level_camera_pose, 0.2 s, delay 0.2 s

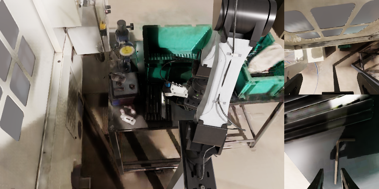R 188 744 435, -7 100 6, 29 -4 96, 30. L -116 304 -226, -49 87 1, 2 0 100, 92. Camera 776, 1 84 54, 100 -1 0
R547686359493600506529496596030 L471576193451587501502500600092

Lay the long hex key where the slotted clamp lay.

R548687360491599506529497596030
